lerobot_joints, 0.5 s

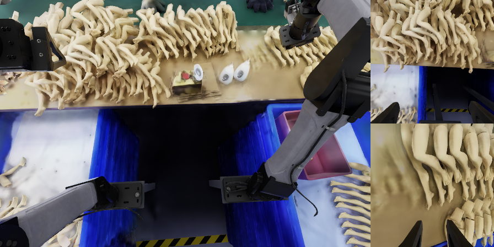R joints -16 127 113 -56 17 -24, 480 -417 108, 23 -37 -90, 3 -92 38, 33. L joints 13 77 99 -85 6 10, 272 278 304, 45 1 -90, 3 -100 0, 92. Camera 39 2 571, 32 -3 -95, -5 -100 2
{"right_j1.pos": -15.8, "right_j2.pos": 126.6, "right_j3.pos": 113.5, "right_j4.pos": -56.1, "right_j5.pos": 17.1, "right_j6.pos": -23.6, "right_grip.pos": 36, "left_j1.pos": 13.1, "left_j2.pos": 77.0, "left_j3.pos": 98.8, "left_j4.pos": -85.2, "left_j5.pos": 5.8, "left_j6.pos": 10.3, "left_grip.pos": 100}

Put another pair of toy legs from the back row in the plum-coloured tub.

{"right_j1.pos": -7.8, "right_j2.pos": 145.8, "right_j3.pos": 141.1, "right_j4.pos": -57.4, "right_j5.pos": 27.2, "right_j6.pos": -25.9, "right_grip.pos": 37, "left_j1.pos": 13.1, "left_j2.pos": 77.0, "left_j3.pos": 98.8, "left_j4.pos": -85.2, "left_j5.pos": 5.8, "left_j6.pos": 10.3, "left_grip.pos": 100}
